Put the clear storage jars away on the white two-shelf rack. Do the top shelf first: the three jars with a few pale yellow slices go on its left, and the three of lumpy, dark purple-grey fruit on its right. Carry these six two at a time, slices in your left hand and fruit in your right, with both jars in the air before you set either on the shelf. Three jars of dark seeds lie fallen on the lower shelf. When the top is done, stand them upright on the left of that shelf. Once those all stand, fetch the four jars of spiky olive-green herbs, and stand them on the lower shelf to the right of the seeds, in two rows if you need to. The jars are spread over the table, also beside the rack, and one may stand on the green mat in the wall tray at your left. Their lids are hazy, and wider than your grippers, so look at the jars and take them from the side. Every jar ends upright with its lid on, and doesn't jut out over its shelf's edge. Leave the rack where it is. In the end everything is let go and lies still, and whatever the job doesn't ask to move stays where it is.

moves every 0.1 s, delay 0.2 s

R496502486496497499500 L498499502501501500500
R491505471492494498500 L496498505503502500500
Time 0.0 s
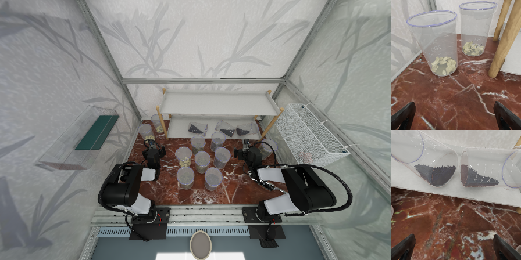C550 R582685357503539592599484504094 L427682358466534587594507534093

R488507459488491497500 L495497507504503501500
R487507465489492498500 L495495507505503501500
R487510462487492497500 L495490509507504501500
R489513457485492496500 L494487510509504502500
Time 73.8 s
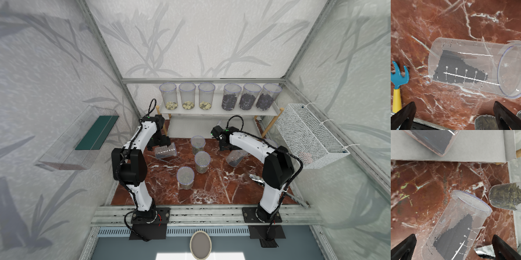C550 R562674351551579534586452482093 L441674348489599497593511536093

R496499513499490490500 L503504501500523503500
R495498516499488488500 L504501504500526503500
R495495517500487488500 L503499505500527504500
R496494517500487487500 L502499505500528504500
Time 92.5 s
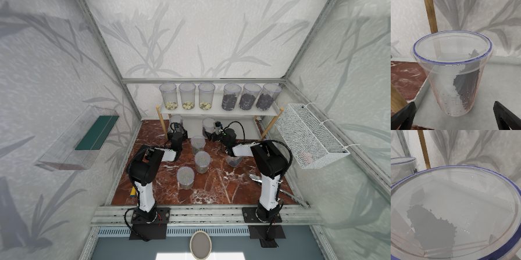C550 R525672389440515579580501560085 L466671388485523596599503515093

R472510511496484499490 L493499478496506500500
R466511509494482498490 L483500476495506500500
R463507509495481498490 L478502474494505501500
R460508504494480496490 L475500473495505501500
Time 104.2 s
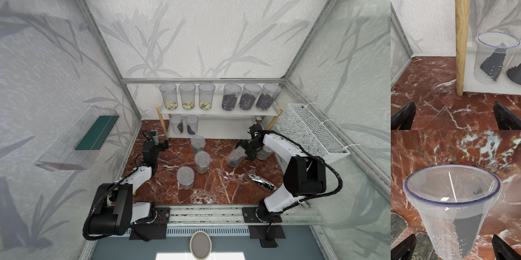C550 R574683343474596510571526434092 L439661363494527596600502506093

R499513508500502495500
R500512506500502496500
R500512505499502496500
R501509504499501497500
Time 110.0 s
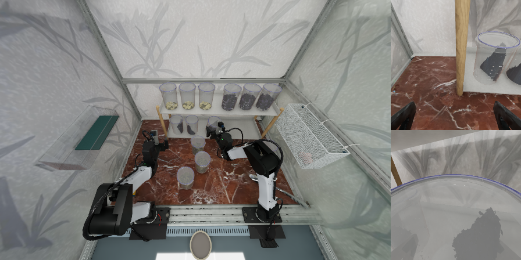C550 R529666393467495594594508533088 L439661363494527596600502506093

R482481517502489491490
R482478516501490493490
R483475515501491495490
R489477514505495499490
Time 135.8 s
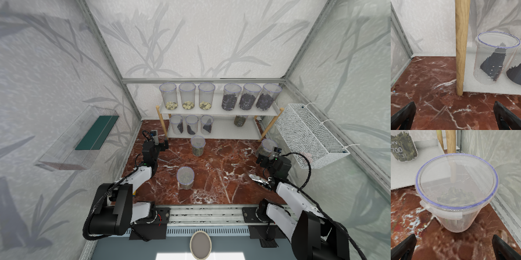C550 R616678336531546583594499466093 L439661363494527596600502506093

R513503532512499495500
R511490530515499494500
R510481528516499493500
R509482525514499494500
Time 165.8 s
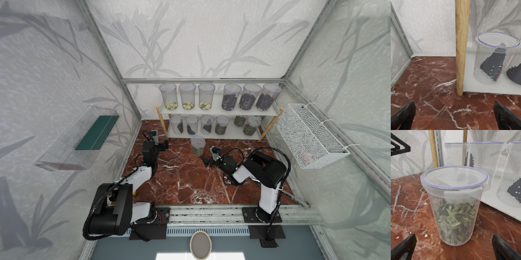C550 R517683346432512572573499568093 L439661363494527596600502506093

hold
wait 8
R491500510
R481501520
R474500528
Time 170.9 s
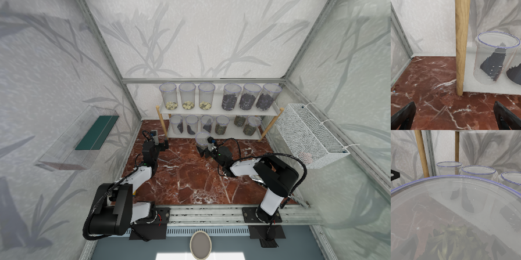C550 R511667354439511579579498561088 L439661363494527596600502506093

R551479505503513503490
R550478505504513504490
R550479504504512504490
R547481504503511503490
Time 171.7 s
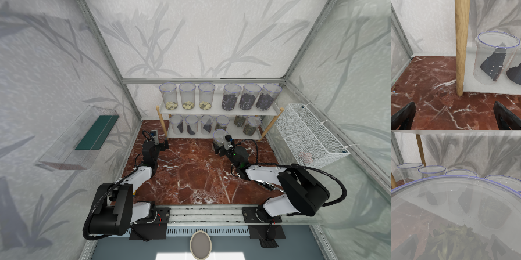C550 R540662357460512591591497540088 L439661363494527596600502506093

R541476510506510503490
R542471513507511504490
R530473510507508503490
R530472512508508503490
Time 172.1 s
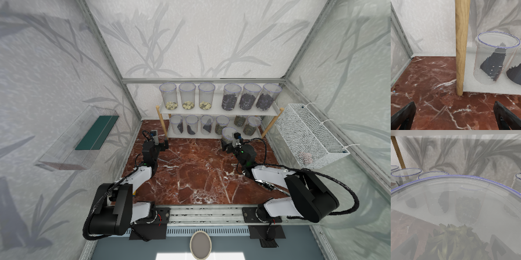C550 R554660360472512595596497528088 L439661363494527596600502506093

R533470517510510504490
R540467522511512504490
R532470518510510504490
R528473523510509503490
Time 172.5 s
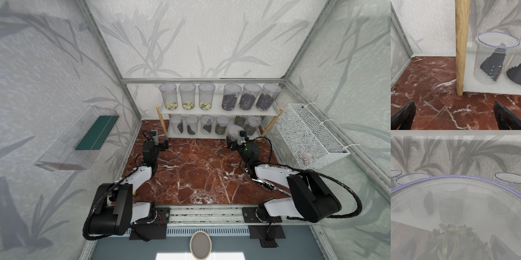C550 R565659365483511598599497517088 L439661363494527596600502506093

R527475529511509503490
R531475536511511503490
R528479539511510503490
R522481540511509503490
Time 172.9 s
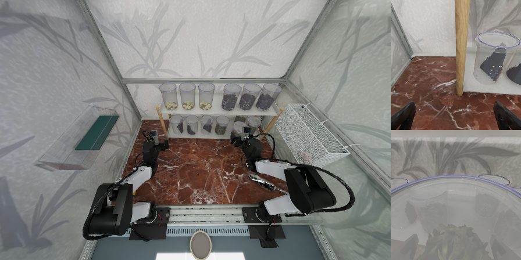C550 R573659373493511599600497508088 L439661363494527596600502506093

R518484541511508503490
R514489541510507503490
R512491540509506502490
R510490536509505502490
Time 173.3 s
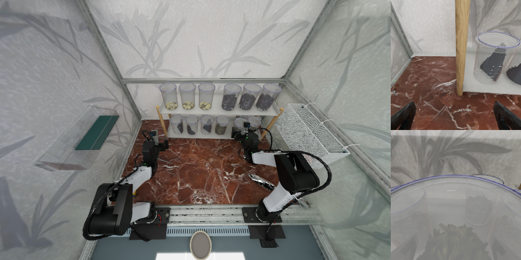C550 R577663385499511599600498501088 L439661363494527596600502506093

R508488532510504502490
R506488529510502502490
R505488523510502502490
R506489517510501502490
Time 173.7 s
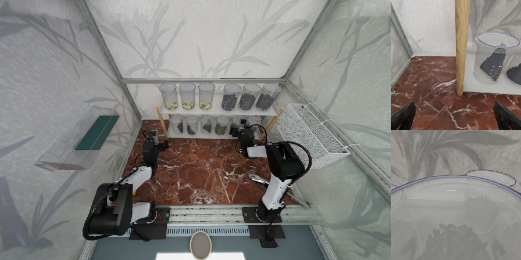C550 R578669396502512599600497498088 L439661363494527596600502506093

R506488509508501502490
R507487506507501502490
R506485504506502502490
R506487503506502502490
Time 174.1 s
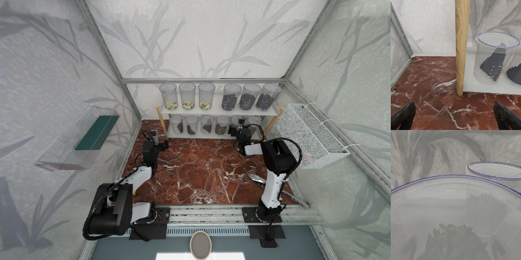C550 R578674400502513599600497498088 L439661363494527596600502506093

R506489503505502502490
R506492503504502502490
R506493502503502502490
R506496502502502501490
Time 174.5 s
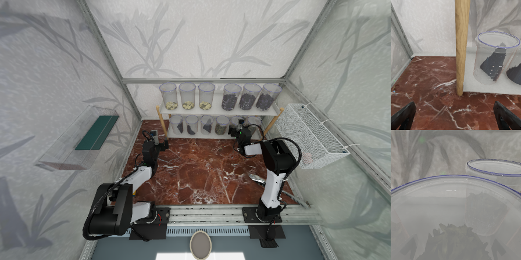C550 R578675400503514599600497498088 L439661363494527596600502506093

R506498502
R506498502
R506498502
R506497501
R506498501
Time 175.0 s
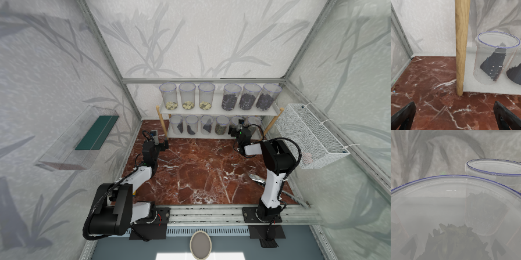C550 R578675400503513599600498497088 L439661363494527596600502506093

R506498501
R505497501
R505497501
R504498501
R504497501
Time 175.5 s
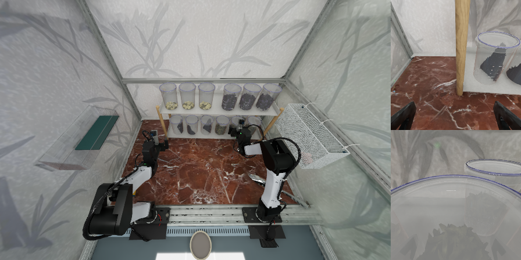C550 R578675400503513599600498497088 L439661363494527596600502506093

R503498501
R501498501
R499497500
R499498500
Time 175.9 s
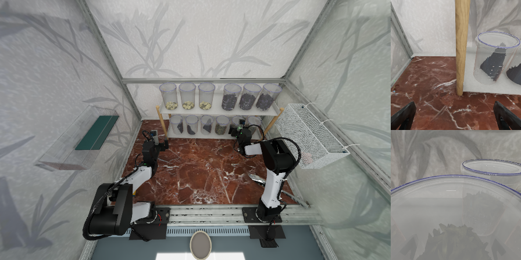C550 R579675400504512599600499496088 L439661363494527596600502506093

R498498500
R498498500
R498498500
R499498500
R499498500
R499498500
R499498500
R499498500
R499498500
R499498500
R499498500
R499498500
R499498500500500500514
R499498500500500500506
R500498500500500500506
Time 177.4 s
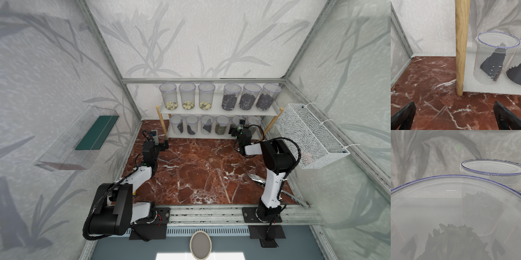C550 R579675401505512599600499495088 L439661363494527596600502506093

hold
hold
hold
R500499490
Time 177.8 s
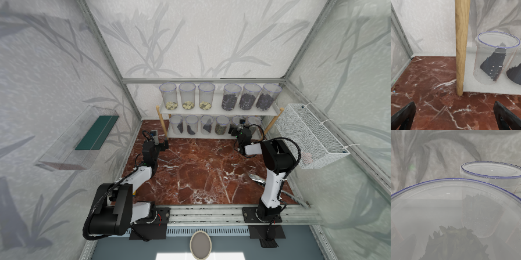C550 R579674401505512599600499495092 L439661363494527596600502506093

R500496481501501501500
R500497469
R500498465500501500500
R498499470
R497499475
R497501478
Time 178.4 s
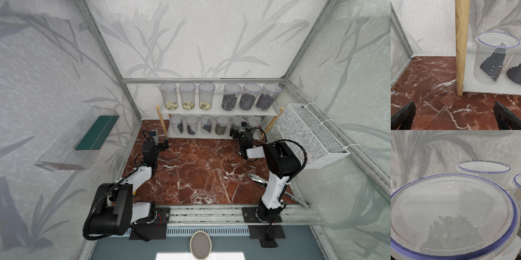C550 R580673393506512599600498494093 L439661363494527596600502506093

R496504479499499500500
R497504481
R496503484
R496503485
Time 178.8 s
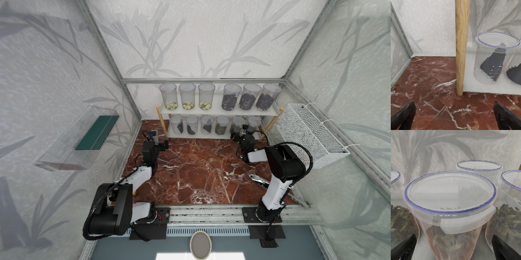C550 R580672387506512599600498494093 L439661363494527596600502506093

R496504486498499500500
R496504485
R496504486
R496507489
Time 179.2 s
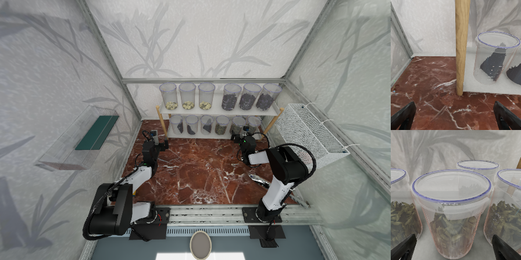C550 R580671384506511599600498495093 L439661363494527596600502506093

R497508492
R497508493
R497508493
R498508493
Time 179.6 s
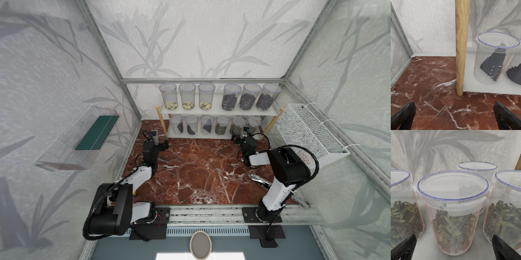C550 R580671382505511599600498495093 L439661363494527596600502506093

R497507494
R498505495
R498502498
hold
hold
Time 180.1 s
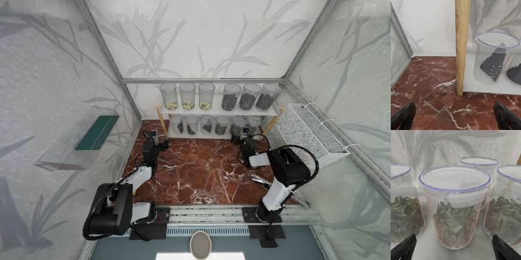C550 R579673381505513599600498495093 L439661363494527596600502506093

hold
hold
hold
hold
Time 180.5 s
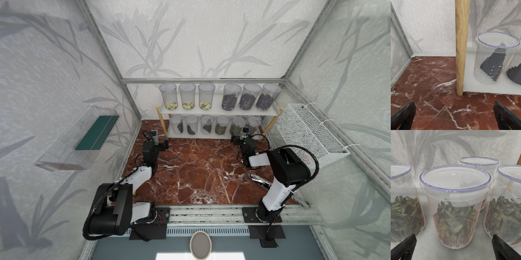C550 R579673381505513599600498495093 L439661363494527596600502506093

hold
hold
hold
hold
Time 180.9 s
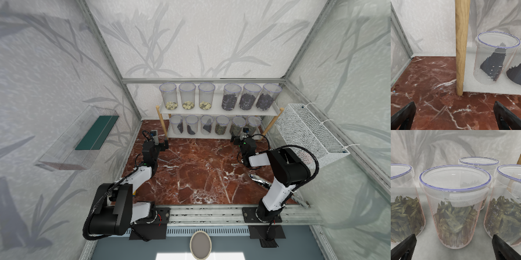C550 R579673381505513599600498495093 L439661363494527596600502506093

hold
hold
hold
hold
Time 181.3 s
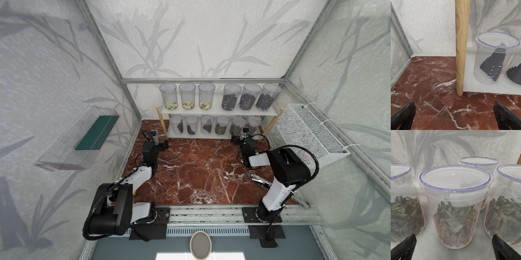C550 R579673381505513599600498495093 L439661363494527596600502506093

done
